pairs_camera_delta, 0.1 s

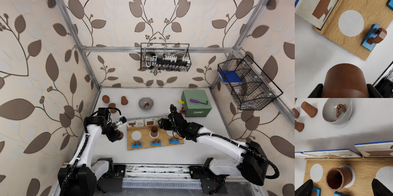R 115 164 815, -41 -2 91, 90 17 41, 82. L -192 237 785, 32 49 81, 62 53 -57, 57. Camera 898, -1 -63 -77

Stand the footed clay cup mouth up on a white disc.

R: position x=+3 y=-9 z=-4 rotation rx=-0.9 ry=-7.9 rz=+2.1 grip=+1 | L: position x=+31 y=-33 z=-6 rotation rx=+3.9 ry=+6.0 rz=-3.5 grip=-6
